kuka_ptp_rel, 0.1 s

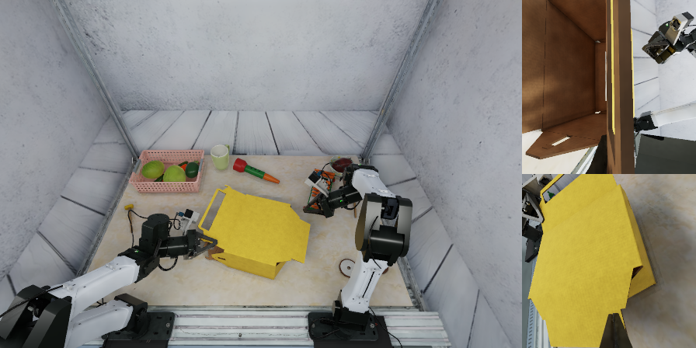R joints -9 109 81 -77 -55 -70, 326 -218 157, -1 82 -57, 80 -33 -50, 0. L joints -20 62 17 13 49 -53, 210 92 140, 27 -90 -35, -11 -39 92, 2. Camera -145 -56 875, 66 0 -75, 0 -100 1

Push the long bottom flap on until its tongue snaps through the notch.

R: PTP_REL {A1 0.20, A2 -4.11, A3 -4.49, A4 2.44, A5 0.09, A6 -1.01}
L: GRIP(0.0)
